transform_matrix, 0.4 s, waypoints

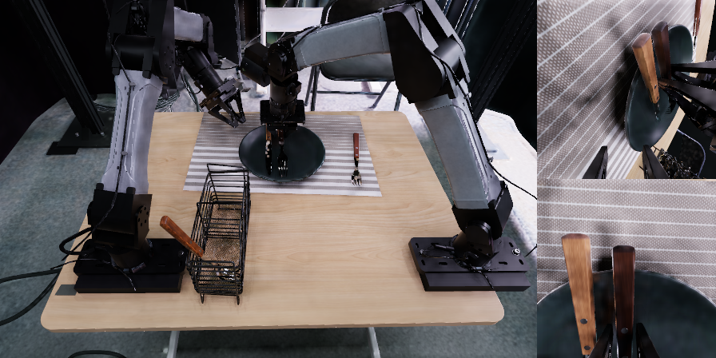R 334 27 40, 25 0 -97, 0 -100 0, 23. L 362 138 59, -41 -58 -71, -41 -58 71, 33. Camera -297 68 562, 67 -1 -74, -1 -100 1
right matrix: 0.968 0.005 0.250 0.334 0.006 -1.000 -0.004 0.027 0.250 0.005 -0.968 0.040; gripper: 0.023
left matrix: 0.817 -0.408 -0.407 0.362 -0.577 -0.579 -0.576 0.138 0.000 0.706 -0.709 0.059; gripper: 0.033

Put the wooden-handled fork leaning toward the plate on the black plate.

right matrix: 0.964 0.005 0.265 0.336 0.002 -1.000 0.011 0.030 0.265 -0.010 -0.964 0.073; gripper: 0.022
left matrix: 0.817 -0.407 -0.408 0.362 -0.577 -0.579 -0.576 0.138 -0.002 0.706 -0.708 0.059
